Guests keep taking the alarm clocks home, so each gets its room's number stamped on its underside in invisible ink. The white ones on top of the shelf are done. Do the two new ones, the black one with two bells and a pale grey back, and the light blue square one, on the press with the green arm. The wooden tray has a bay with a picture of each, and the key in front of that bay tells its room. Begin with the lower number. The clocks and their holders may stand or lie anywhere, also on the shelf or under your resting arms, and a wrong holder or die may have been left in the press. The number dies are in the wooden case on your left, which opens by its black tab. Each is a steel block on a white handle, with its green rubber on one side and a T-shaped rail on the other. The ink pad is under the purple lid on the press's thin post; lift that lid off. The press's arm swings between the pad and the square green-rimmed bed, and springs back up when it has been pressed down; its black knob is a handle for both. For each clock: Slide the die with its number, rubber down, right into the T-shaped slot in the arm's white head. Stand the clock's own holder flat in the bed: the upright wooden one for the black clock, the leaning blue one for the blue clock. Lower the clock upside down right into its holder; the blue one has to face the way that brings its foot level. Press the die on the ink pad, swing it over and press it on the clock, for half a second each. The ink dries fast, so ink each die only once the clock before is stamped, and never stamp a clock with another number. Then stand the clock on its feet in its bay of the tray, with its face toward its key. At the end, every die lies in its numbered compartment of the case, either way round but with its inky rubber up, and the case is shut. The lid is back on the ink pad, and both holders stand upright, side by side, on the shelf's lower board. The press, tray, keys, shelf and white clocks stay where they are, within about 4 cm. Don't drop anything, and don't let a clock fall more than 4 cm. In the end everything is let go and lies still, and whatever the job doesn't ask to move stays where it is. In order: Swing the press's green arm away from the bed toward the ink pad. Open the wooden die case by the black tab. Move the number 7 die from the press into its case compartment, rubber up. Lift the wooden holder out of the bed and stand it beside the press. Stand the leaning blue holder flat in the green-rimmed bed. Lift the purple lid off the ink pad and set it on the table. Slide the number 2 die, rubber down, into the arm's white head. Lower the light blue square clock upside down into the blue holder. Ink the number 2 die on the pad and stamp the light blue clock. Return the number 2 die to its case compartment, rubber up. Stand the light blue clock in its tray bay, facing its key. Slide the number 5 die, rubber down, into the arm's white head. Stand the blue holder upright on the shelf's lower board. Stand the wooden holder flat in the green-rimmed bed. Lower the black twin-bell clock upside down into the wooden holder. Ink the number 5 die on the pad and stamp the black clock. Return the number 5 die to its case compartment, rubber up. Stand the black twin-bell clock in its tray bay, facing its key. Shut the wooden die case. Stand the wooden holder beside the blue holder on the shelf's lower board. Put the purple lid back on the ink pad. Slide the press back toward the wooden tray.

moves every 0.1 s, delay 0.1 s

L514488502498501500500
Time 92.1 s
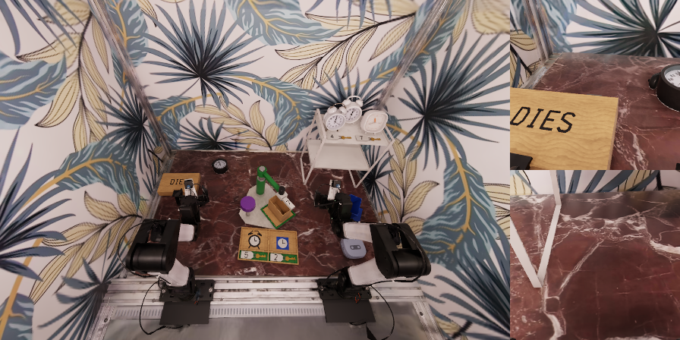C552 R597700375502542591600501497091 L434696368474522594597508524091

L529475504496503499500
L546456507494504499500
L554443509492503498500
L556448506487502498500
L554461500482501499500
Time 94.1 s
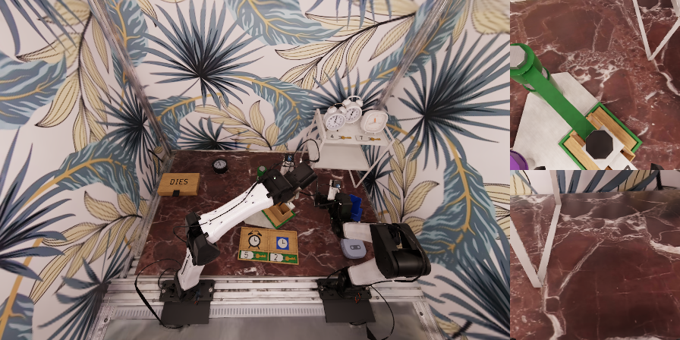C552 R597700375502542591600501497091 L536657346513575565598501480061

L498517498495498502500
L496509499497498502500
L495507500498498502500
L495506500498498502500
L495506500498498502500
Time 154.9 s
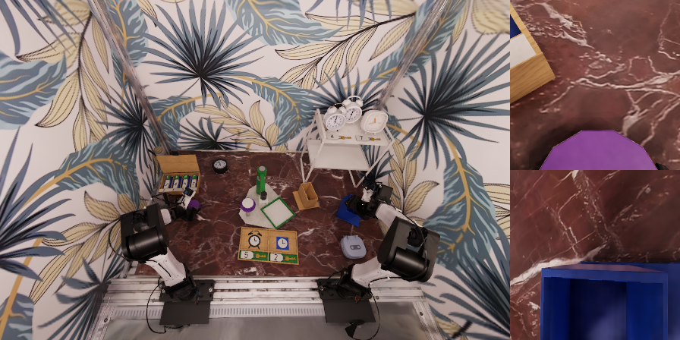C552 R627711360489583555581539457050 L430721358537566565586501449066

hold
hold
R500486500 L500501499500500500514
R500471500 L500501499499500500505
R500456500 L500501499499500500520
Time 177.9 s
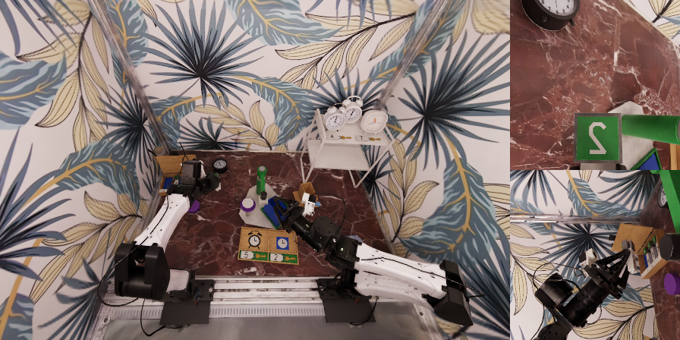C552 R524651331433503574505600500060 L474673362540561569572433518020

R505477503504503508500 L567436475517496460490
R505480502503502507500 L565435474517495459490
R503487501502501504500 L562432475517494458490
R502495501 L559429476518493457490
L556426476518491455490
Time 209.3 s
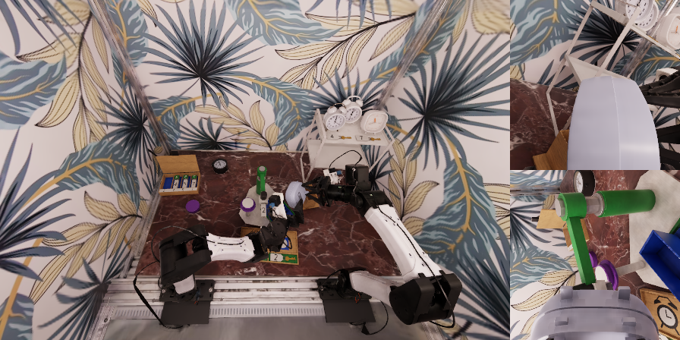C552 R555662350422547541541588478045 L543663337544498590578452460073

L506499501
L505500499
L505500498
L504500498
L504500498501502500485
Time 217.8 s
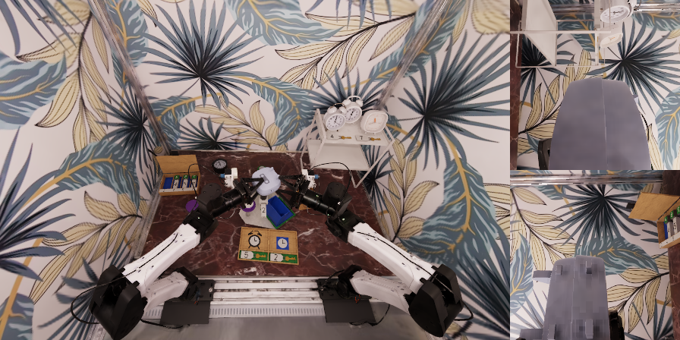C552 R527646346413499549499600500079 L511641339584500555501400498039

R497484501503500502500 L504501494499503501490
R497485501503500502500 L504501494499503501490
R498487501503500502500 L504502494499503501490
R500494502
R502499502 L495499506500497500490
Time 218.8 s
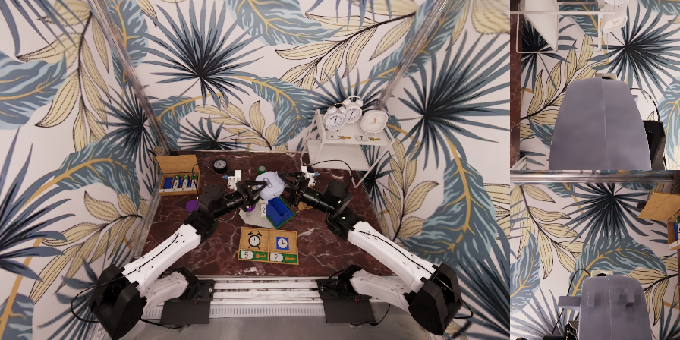C552 R525641346412496548497600503079 L514642336587501549502400499039

L498497503
L499497501
L500497500
L500497500
L500497500
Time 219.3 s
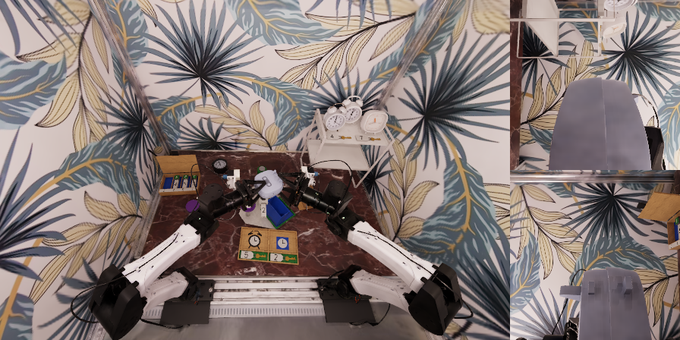C552 R525641346412496548497600503079 L513642337586501551502400499039

L500498500
hold
hold
R500501499500499500460
R500501500500499500460
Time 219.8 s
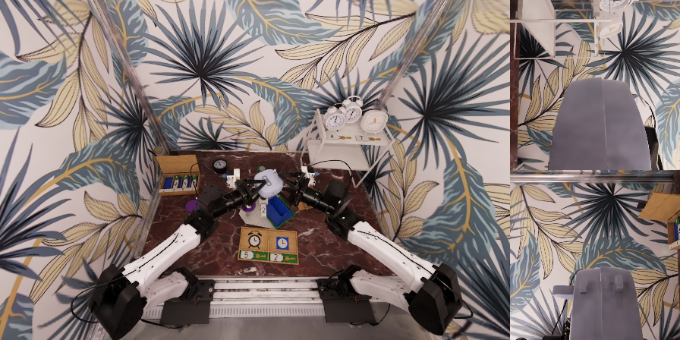C552 R525641346412496548497600503057 L513641337586500551501400497039

R500501499500499500477
R500501499500499500486
R500501500500500500486
R500501500500500500486
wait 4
L500501500499500500514
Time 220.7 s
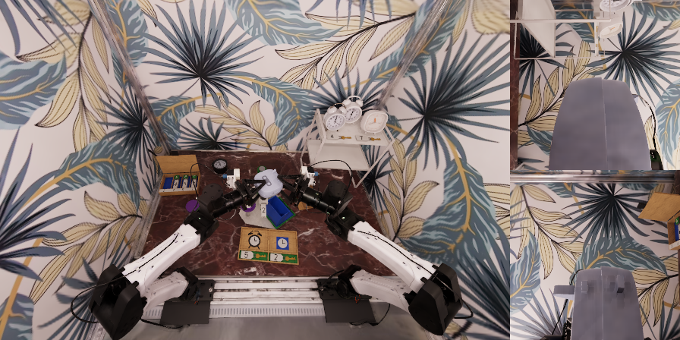C552 R525641346412496548497600503052 L513641337586500551501400497039

L500501500499500500506
hold
L500503500
L501503499
L501502499
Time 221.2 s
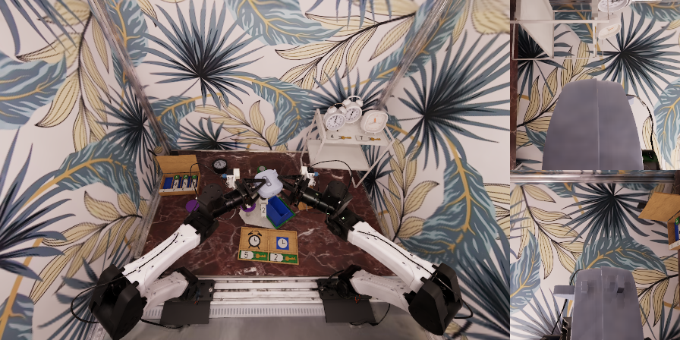C552 R525642346412495548497600503052 L513640337586499551501400497045

L500502500
L501503499499500501519
L501502499499500501519
L500502499499500501512
L500502500
hold
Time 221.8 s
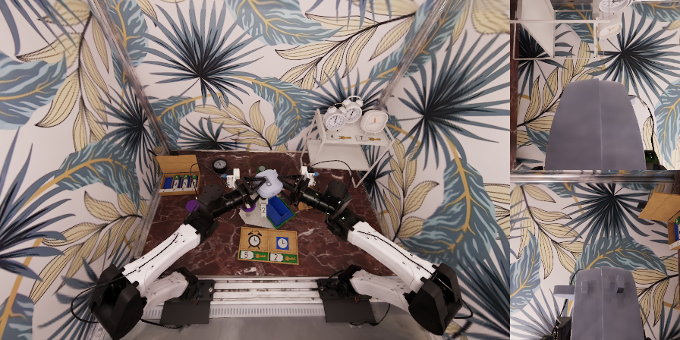C552 R525642346412496548497600503052 L513641337586500551501400498064

hold
L484500490
L467499481
R507501498504499493490 L456503474504503508500
R514503497508499487490 L456513470506506516500
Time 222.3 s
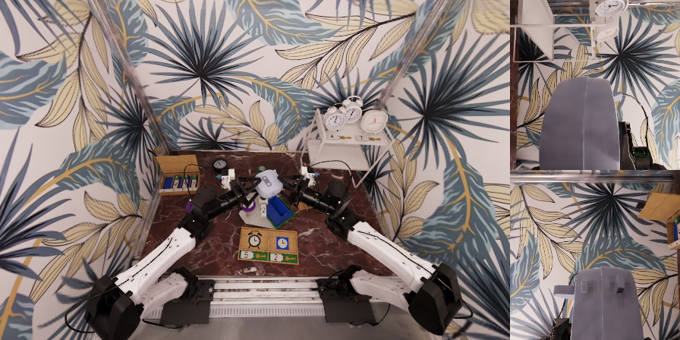C552 R525642346412496547497600504052 L504638334584498554501400495064

R523508494513499477490 L479521480509511528500
R526505489519496471490 L500529489510515536500
R527506486522494466490 L512528496513518540500
R527512485523493464490 L514533499514517542500
R525523488521493462490 L512537498514516543500
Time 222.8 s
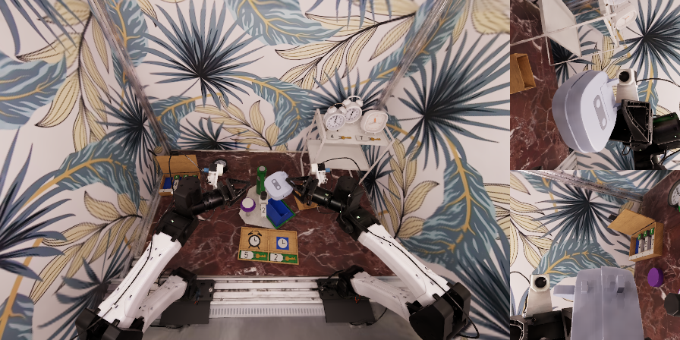C552 R537643346415514550529593523052 L499639333586521546535409478064

R524530490520493461490 L509534497516516544500
R520537496520493460490 L505530500518514544500
R518540502522493461490 L503531503518513544500
R510549515522494462490 L501533504518512545500
R503559527521495464490 L499532505518512545500
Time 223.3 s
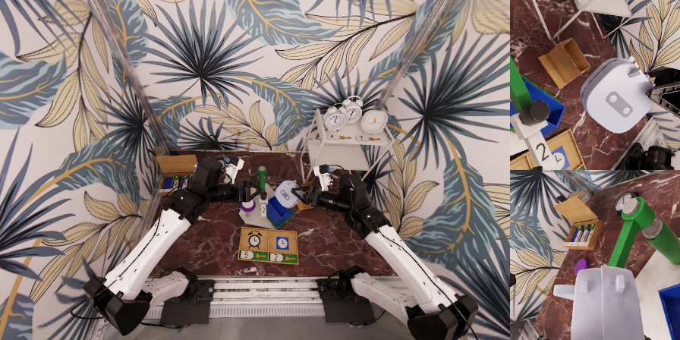C552 R545653346423538551562563547052 L505643334576552539565442451064

R495567533517496470490 L498531506518512545500
R489564533514497476490 L496529508518511545500
R487544523513497486490 L494526508516509541500
R487526516513498493490 L492524508514507536500
R491509509511499498490 L490519506509504526500
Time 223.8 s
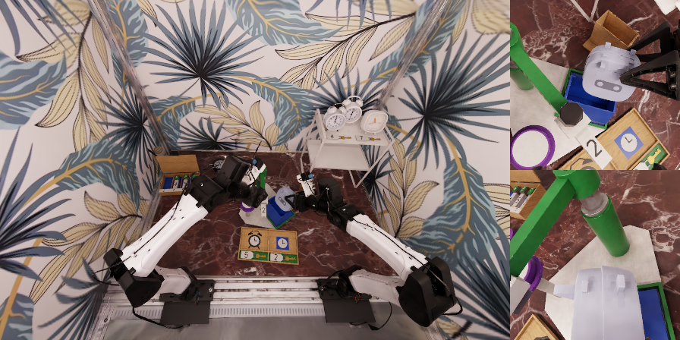C552 R543679354435555553575538554052 L508648335553573544573488433064

R493499507509499500490 L490515504505502517500
R495495505506500500490 L492511503502501510500
R495497503504499500490 L495510502500501507500
R495500501 L498509501500501505500
R495501500 L499508501499501504500
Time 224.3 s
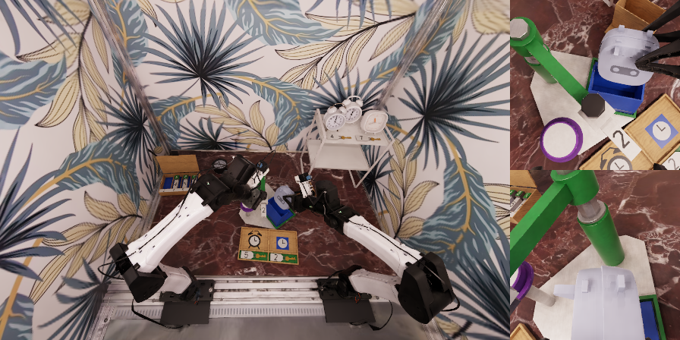C552 R543679356435551556576534556052 L505650336544577546572500431064

R496501500 L500507501499500503500
R498502499 L500506500
R500503499 L500503499
R500503499 L501501499
R500502499
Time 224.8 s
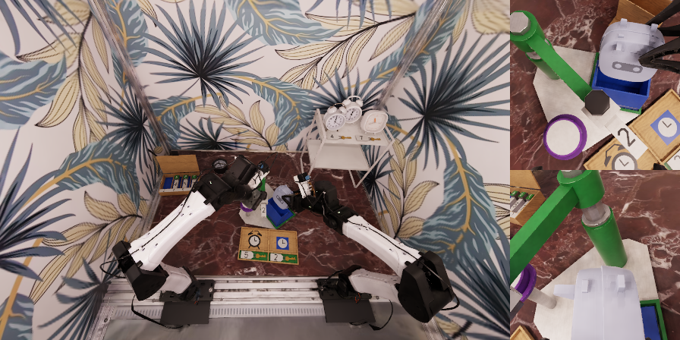C552 R542679356435551556575533557052 L505652337542578546572501431064

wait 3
R499503499
R499506499
R499507499
R498507499
R498506499
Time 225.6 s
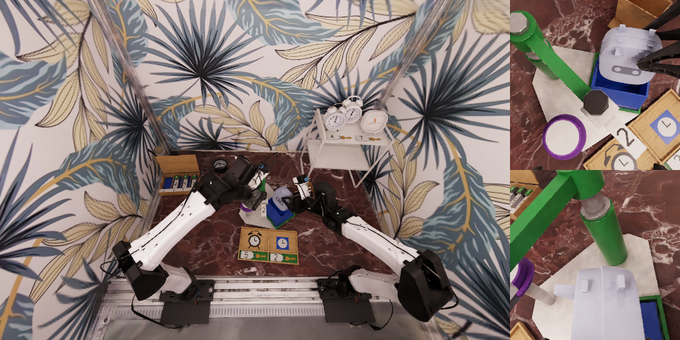C552 R541681355435551556575533558052 L505652336542578546572501431064

R498506499
R498507500
R498508500
R498508500
R499505500
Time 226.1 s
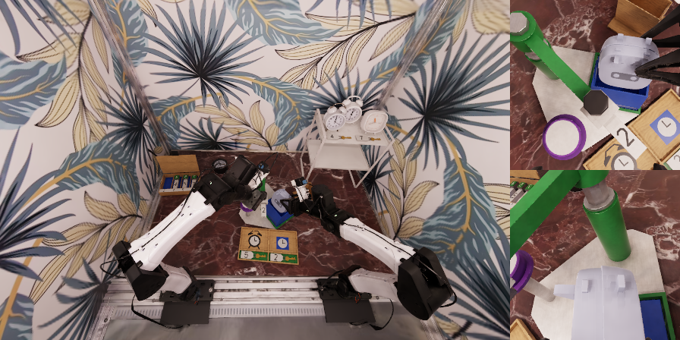C552 R540684354434551555574533558052 L505652336542578546572501431064

R499504501
R498504501
R498506501
R499506500
R499505501
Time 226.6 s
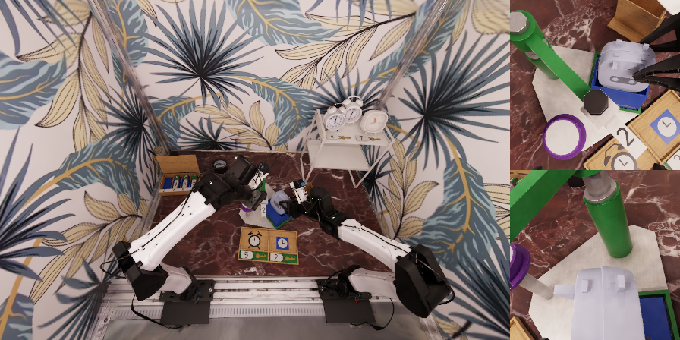C552 R539687354434551555574532559052 L505652336542578546572501431064

R499505501
R498507501
R499506500
R499505500
R499505501
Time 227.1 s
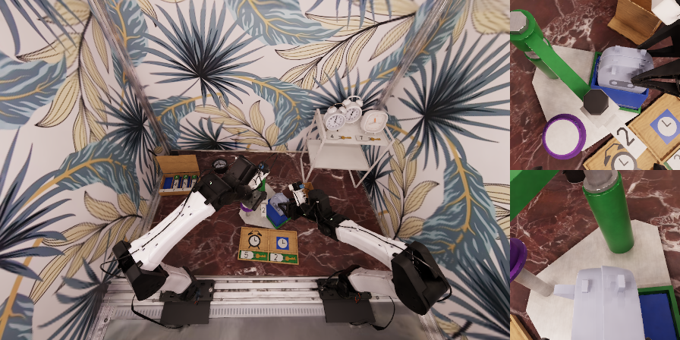C552 R538690353434551555574532559052 L505652336542578546572501431064

R498507500
R498506501
R499505501
R499505501
R498506500
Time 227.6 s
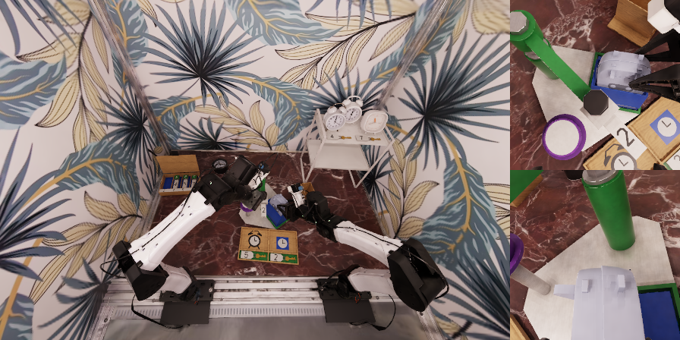C552 R537692353434551555574532559052 L505652336542578546572501431064

R499506500
R499505500
R498505501
R498507500
R498505500
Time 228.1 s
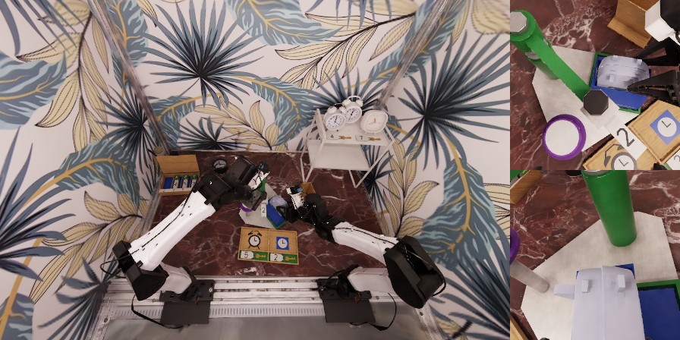C552 R537695352434551555574532559052 L505652336542578546572501431064

R500504500
R500504500
R501503499
R501504499
R501504499
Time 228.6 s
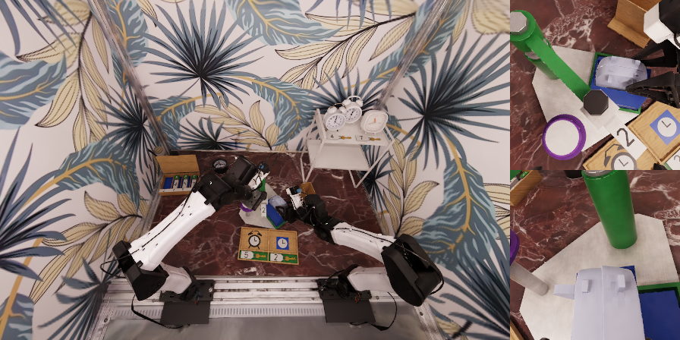C552 R536695353434550556574532559052 L505652336542578546572501431064

R501503499
R501503499
R501503499
R501503499
R501503499
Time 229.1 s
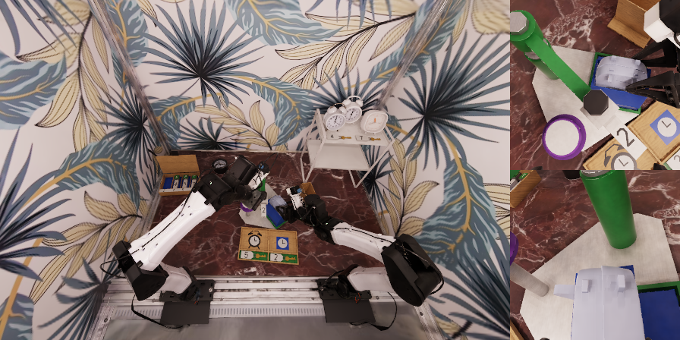C552 R537695353434550556575533558052 L505652336542578546572501431064

R501503499
R501503499
R501503499
R501503499
R501503499
R501503499
R500503499
R501503499
R500503499
R500503499
R500503499
R500503499
R501502499
R500502499
R500502499
R501502499499500500514 L505509505
R501502499499500500507 L510519511
R501502499500500500526 L513526515
R499493502502500501518 L516528518
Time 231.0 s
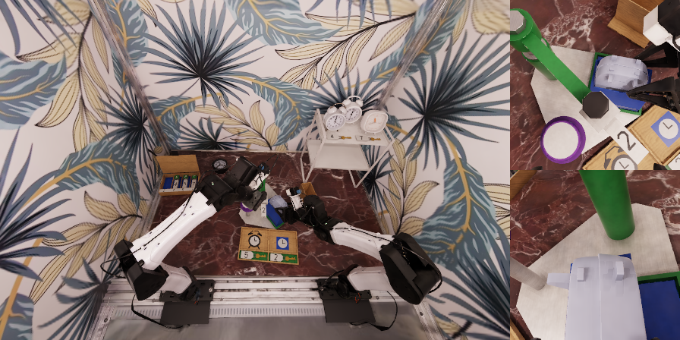C552 R537699351436554554575534556068 L507657338542579545572501431064

R506481497504501503512 L513518514
R514475490504501503500 L508507510
R526463480504501502500 L505499506
R534458473503501501500 L503499504
R547460474502506495496 L502500503
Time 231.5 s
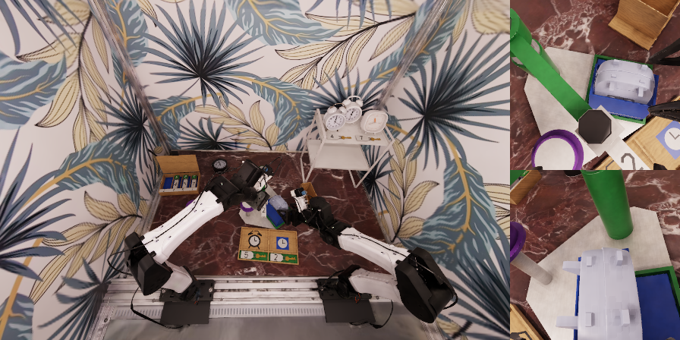C552 R543688347435549558576533557079 L510661341542578545572501431064

R555467476500510489500 L501500503
R562473482498515484481 L500501502
R567471488499520481483 L500501502
R571471490500522479482 L500501502
R572472489501523478491
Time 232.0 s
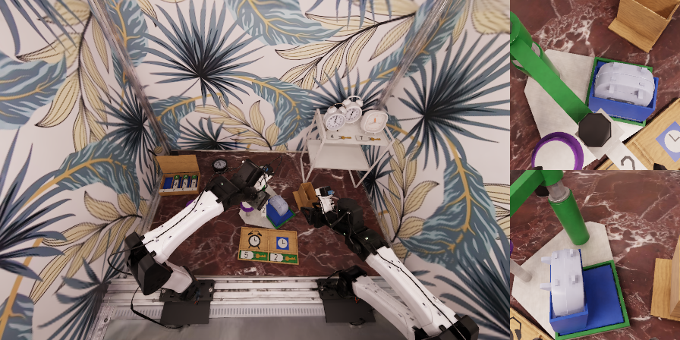C552 R569671341458554573590518539053 L510661341542578545572501431064

R564476490501520480495
R554479490501517483500
R534487493500510488500
R519491495500505492500
R508491498502502496500
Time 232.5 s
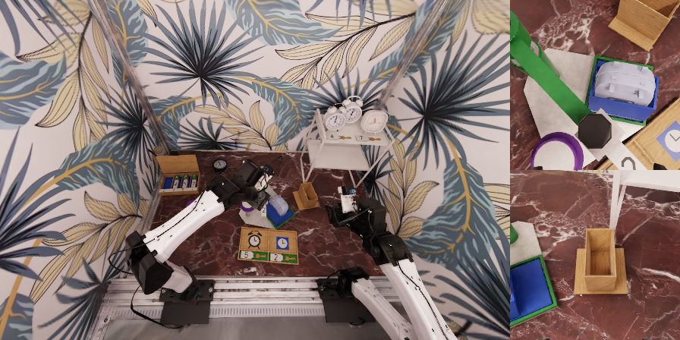C552 R584667338479560577597504523051 L510662341542579545572501431064

R506489500503501498500
R504486502504501499500
R504486502505501499500
R502487502505500499500
R502491501503500499500
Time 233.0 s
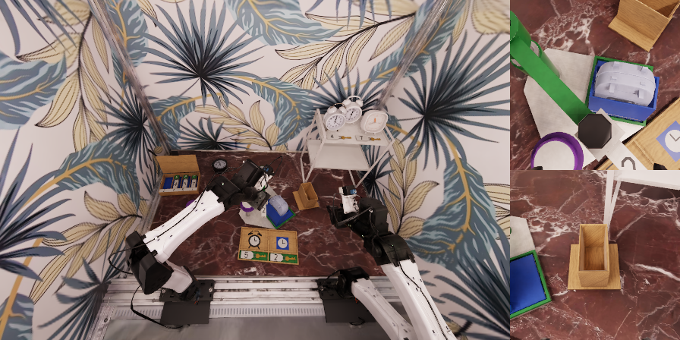C552 R585666338481560578597502523051 L510662341542579545572501431064

R501494502
R501496502
hold
hold
hold
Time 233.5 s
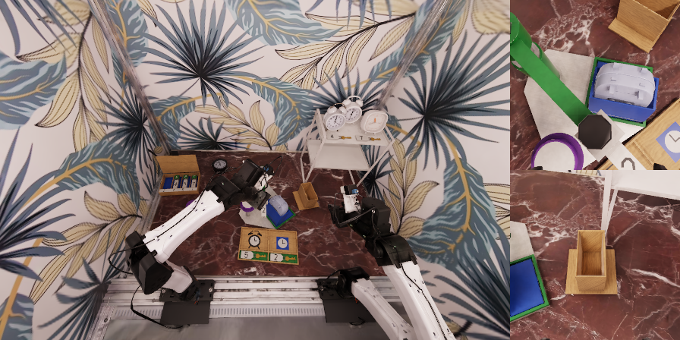C552 R586664338481558579597501522051 L510661341542578546572501431064

hold
L504509505
L507516509500501500500
L508518510
L507522510
L505522508
L505521508
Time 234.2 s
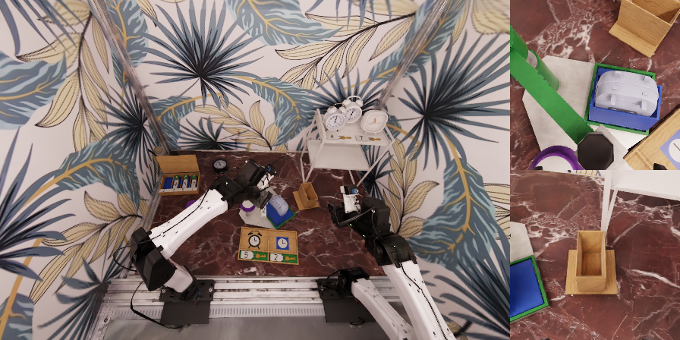C552 R586664338481558579597501522051 L513665345543578546572502430064

L504520506
L503517504
L502517503
L502516503
L503518503
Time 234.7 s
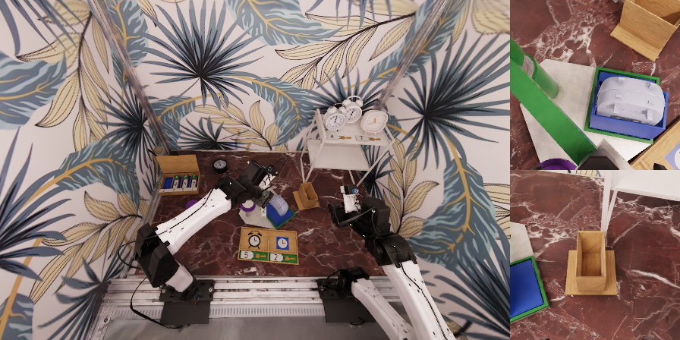C552 R586664338481558579597501522051 L515667347543577547572502430064

L502520503
L501518502
L500515500
L499512499
L499511499
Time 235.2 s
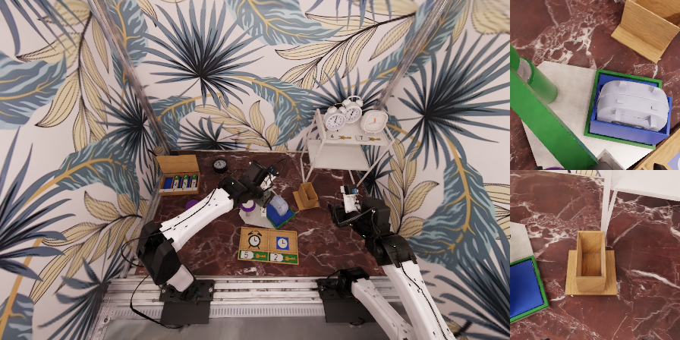C552 R586664338481558579597501522051 L516669348543577547572502430064

L498512498
L498512498498501501472
L498511498498501501472
L499506499499501500484
hold
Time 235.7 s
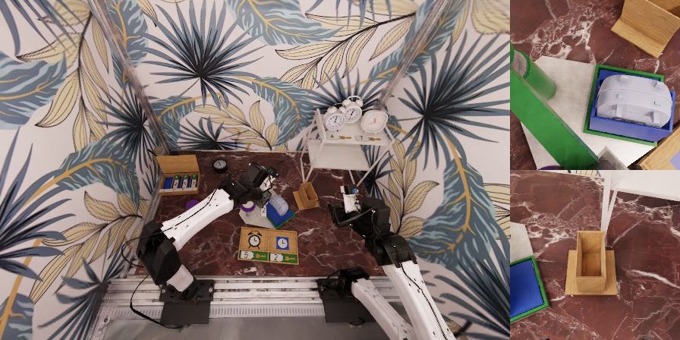C552 R586664338481558579597501522051 L515672348543578545571502430037

hold
hold
L500500500500500500475
L500500500500500500475
L500500500500500500486
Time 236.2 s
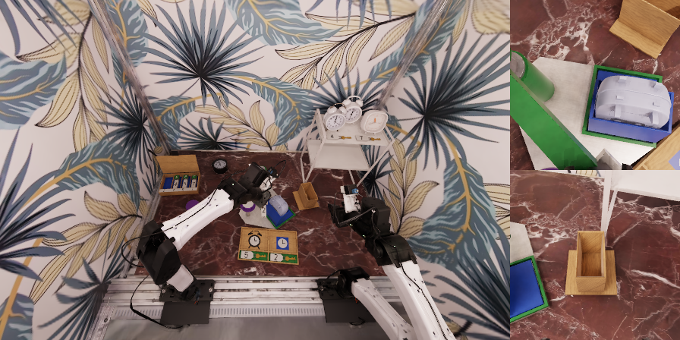C552 R586664338481558579597501522051 L515672348544578545571501429026

L499500500500499501487
L499500500500499501487
L499500500500500501487
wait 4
L492499500500506500490
L485498500500513500490
L477498501500520501490
L473498502501523500490
L473498503501525499490
